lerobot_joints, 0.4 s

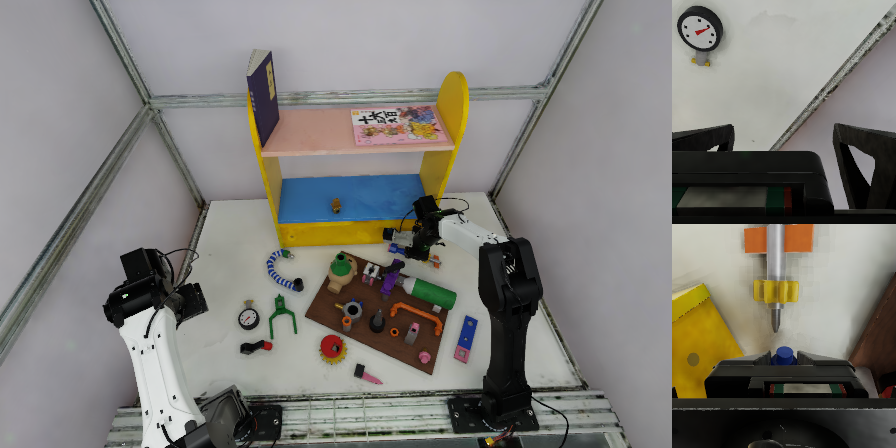R joints 12 122 92 -43 -8 -60, 459 -182 42, 26 20 -94, -93 32 -19, 25. L joints 29 62 68 -73 -1 1, 197 416 218, 35 22 -91, -47 88 3, 73. Camera -118 62 877, 65 -1 -76, -3 -100 -2
{"right_j1.pos": 12.5, "right_j2.pos": 122.4, "right_j3.pos": 92.5, "right_j4.pos": -42.7, "right_j5.pos": -8.4, "right_j6.pos": -59.6, "right_grip.pos": 27, "left_j1.pos": 28.7, "left_j2.pos": 62.3, "left_j3.pos": 68.4, "left_j4.pos": -72.6, "left_j5.pos": -1.3, "left_j6.pos": 1.2, "left_grip.pos": 79}

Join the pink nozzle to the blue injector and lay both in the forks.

{"right_j1.pos": 12.5, "right_j2.pos": 120.2, "right_j3.pos": 93.6, "right_j4.pos": -44.5, "right_j5.pos": -7.8, "right_j6.pos": -59.2, "right_grip.pos": 15, "left_j1.pos": 28.7, "left_j2.pos": 62.3, "left_j3.pos": 68.4, "left_j4.pos": -72.6, "left_j5.pos": -1.3, "left_j6.pos": 1.2, "left_grip.pos": 79}
